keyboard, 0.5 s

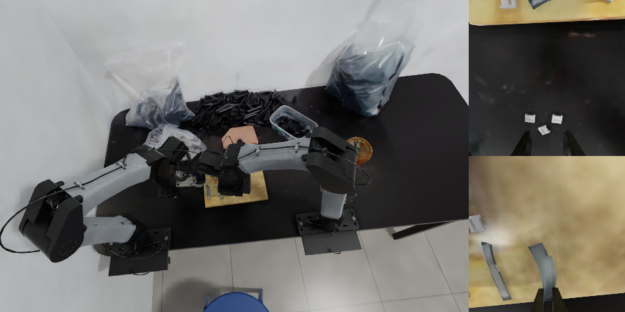R -13 814 299, -1 100 1, 100 1 -4, 9. L -214 807 309, 4 100 6, 9 6 -99, 30. Camera 854, -1 88 48, 100 2 0

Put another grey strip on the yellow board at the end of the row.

R> d3 f3 w1 x9 L> a1 f19 s1 k1
